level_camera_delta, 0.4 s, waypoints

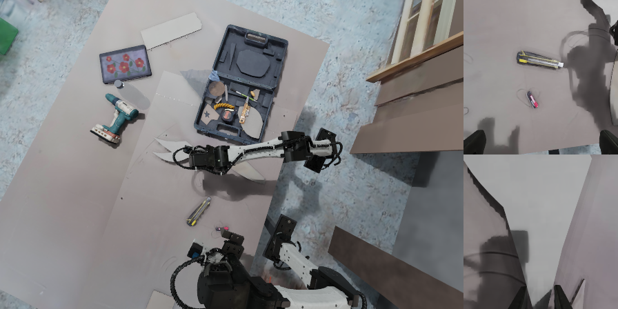R -125 894 71, -39 91 13, 34 1 94, 23. L -48 622 -224, -42 88 21, 45 0 89, 94. Camera 938, 0 100 9, 100 0 0

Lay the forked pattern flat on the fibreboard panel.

R493524506502504503493 L500500500500500500500
